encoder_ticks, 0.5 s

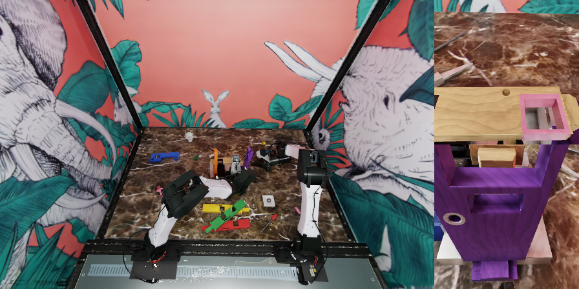R joints -1 137 94 -52 -66 -99, 423 -158 38, -1 92 -39, 100 3 4, 0. L joints -57 121 70 11 -53 -33, 380 -37 82, 91 4 -40, 5 -100 0, 8. Camera -129 56 874, 64 -1 -77, 1 -100 1
2040,3610,3120,1454,1296,927,0,1401,3421,2848,2169,1447,1668,8

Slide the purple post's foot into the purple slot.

2045,3637,3117,1463,1317,935,0,1401,3421,2848,2169,1447,1668,5
